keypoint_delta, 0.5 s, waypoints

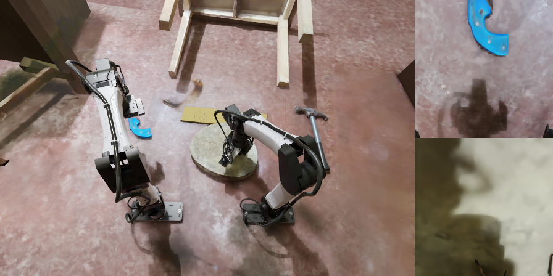R 141 844 398, 0 100 0, -80 0 59, 23. L -278 672 453, -9 97 21, 94 1 33, 90. Camera 915, 2 88 48, 100 -2 0

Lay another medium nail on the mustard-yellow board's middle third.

R500510501507498493500500498 L500500500505500502496500499
